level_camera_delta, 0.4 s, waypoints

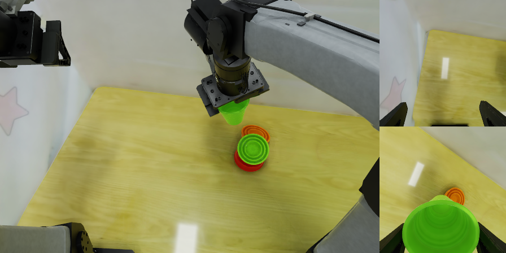R 82 421 361, 13 94 30, 92 -23 33, 79. L -262 279 336, 3 89 45, 100 -3 -2, 92. Camera 594, -2 82 57, 100 2 0

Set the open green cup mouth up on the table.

R357546558491472523482
